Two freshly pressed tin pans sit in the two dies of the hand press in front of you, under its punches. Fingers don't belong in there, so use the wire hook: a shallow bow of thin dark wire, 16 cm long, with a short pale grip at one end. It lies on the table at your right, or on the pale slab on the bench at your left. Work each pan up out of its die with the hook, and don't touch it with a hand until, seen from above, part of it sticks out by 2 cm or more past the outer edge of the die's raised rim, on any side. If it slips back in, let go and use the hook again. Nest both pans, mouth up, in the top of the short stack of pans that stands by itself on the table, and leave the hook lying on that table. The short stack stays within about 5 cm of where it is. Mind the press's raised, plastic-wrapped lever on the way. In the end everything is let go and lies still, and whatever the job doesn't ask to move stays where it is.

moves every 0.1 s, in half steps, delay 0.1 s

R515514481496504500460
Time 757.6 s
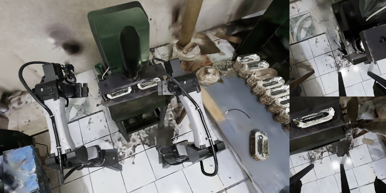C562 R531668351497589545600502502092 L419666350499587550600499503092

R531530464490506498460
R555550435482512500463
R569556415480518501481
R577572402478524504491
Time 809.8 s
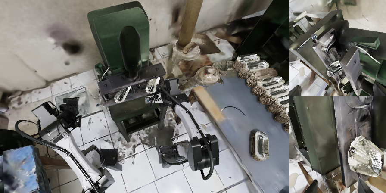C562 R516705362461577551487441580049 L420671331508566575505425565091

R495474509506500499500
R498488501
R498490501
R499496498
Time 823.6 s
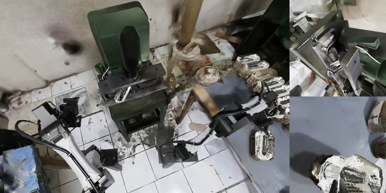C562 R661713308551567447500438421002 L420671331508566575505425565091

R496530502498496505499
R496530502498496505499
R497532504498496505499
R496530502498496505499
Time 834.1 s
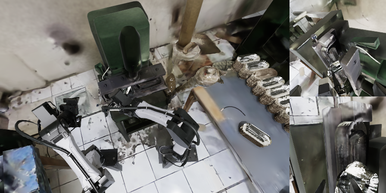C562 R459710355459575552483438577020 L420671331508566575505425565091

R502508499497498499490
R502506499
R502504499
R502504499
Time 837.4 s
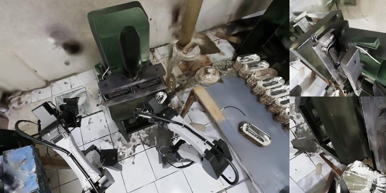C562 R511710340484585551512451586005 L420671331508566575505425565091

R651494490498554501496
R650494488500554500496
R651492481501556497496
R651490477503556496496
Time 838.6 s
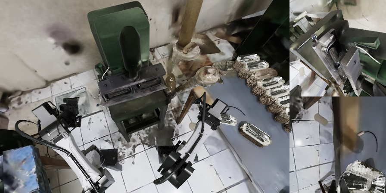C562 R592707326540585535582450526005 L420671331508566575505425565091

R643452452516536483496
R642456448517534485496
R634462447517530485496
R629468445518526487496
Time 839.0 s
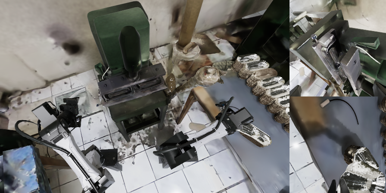C562 R617705316553580528583445500005 L420671331508566575505425565091

R604472458516518488496
R585472469514514488496
R551468490512504488496
R530464501508500489496
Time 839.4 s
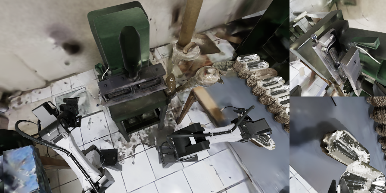C562 R633706307558578525582444485005 L420671331508566575505425565091

R515462508505498488496
R513462509505498488496
R512466507504498489496
R512466507504498489496
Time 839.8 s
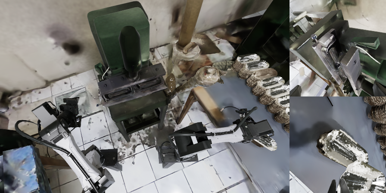C562 R634706307558577526581444484005 L420671331508566575505425565091

R512468505502498490496
R506476504501500493496
R504484503
R501490502
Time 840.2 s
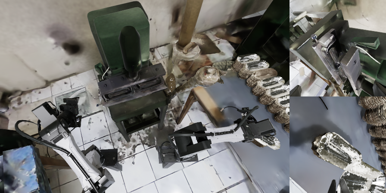C562 R636703307560575527580442483005 L420671331508566575505425565091

R501490502
R498494501
R500496500
hold
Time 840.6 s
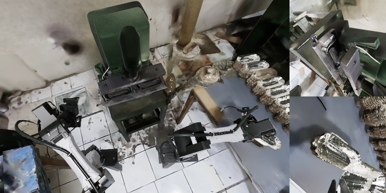C562 R636702307561574527579441483005 L420671331508566575505425565091

hold
hold
R506508508
R512516516502504499496
R520532532503508501496
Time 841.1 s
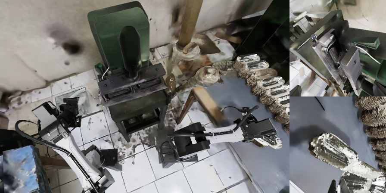C562 R637701308563573527577439483005 L420671331508566575505425565091

R522554545502512508496
R519578542500514513496
R515580530500516513496
R505568515499514512496
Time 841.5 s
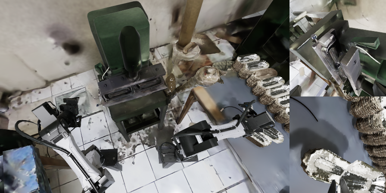C562 R642703316567569528575437480005 L420671331508566575505425565091

R494574505498510514496
R488578499496508515496
R483584497496506515496
R480578496495504516496
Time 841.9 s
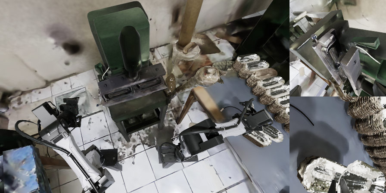C562 R645706318568568526573436475005 L420671331508566575505425565091

R478572495495502516496
R480568496495502513496
R479570497495502513496
R478570495495502516496
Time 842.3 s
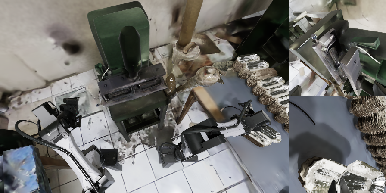C562 R645710318569568526573436475005 L420671331508566575505425565091

R478570495495500516496
R479568497495500513496
R479564497495500513496
R476560496495500516496
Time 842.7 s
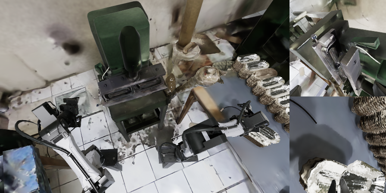C562 R645712318569568526573436475005 L420671331508566575505425565091

R478554495494500514496
R478552495494502514496
R478552495494502514496
R478552495495500513496
R480544496497500513496
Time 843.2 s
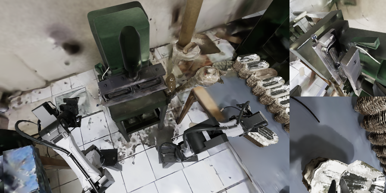C562 R644715318567570525574438475005 L420671331508566575505425565091

R487526497497500508496
R496508500
R497504499
R497504499
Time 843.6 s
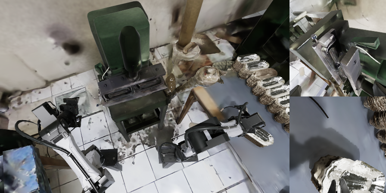C562 R643719317564573524576440476005 L420671331508566575505425565091

R497504499
hold
hold
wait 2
R500500500500500500514
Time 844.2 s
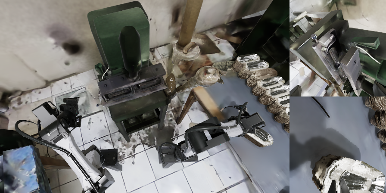C562 R642719317564573524577441476005 L420671331508566575505425565091

R500500500500500500511
R500500500500500500507
hold
hold
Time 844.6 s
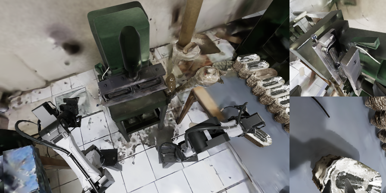C562 R642719317564573524577441476015 L420671331508566575505425565091

hold
R497498499
R495494498
R491488495
R487480495
R483472493
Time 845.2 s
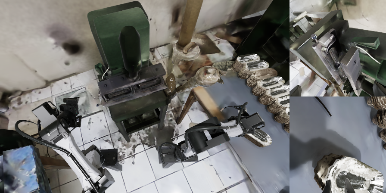C562 R642720317563574523578442477015 L420671331508566575505425565091

R481464494
R481456494502500495500
R481450494504500494500
R484438495505500491500
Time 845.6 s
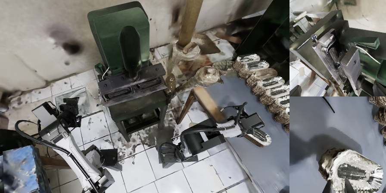C562 R638718315561576522579443477015 L420671331508566575505425565091

R485432496505500491500
R492432497505500491500
R500430500505500488500
R512434505506500486500
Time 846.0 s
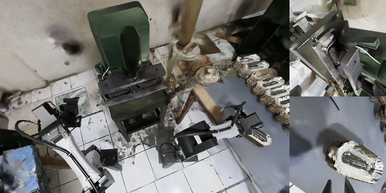C562 R633714314559578521580445477015 L420671331508566575505425565091

R516440505505500484500
R517446507506500486500
R516450505506500486500
R516450505506500486500
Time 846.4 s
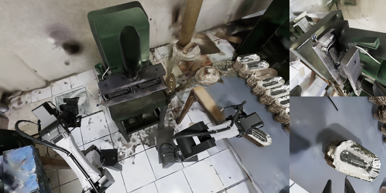C562 R633713313560577522580445477015 L420671331508566575505425565091

R516450505506500486500
R514456506505500488500
R509474505503500492500
R504490503
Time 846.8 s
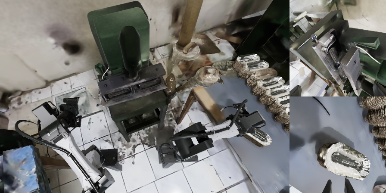C562 R634707314564574523577441476015 L420671331508566575505425565091

hold
hold
R508502507498510505490
R514506515495522509490
